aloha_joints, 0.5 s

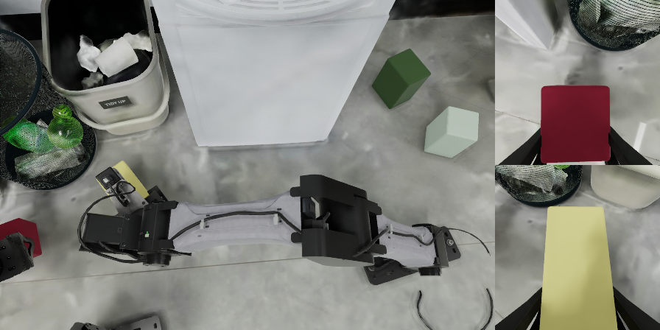R joints 73 136 112 -37 30 42, 245 201 59, 58 24 -78, 39 -92 1, 65. L joints 39 69 39 -37 16 30, 224 444 76, 44 3 -90, 11 -99 2, 60. Camera 24 34 745, 34 -10 -94, -28 -96 0
[0.688, 1.208, 0.676, -0.640, 0.276, 0.526, 0.65, 1.269, 2.377, 1.954, -0.650, 0.516, 0.730, 0.71]

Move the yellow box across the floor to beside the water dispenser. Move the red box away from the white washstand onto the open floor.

[0.673, 1.200, 0.680, -0.635, 0.261, 0.512, 0.21, 1.270, 2.365, 1.934, -0.632, 0.519, 0.728, 0.26]
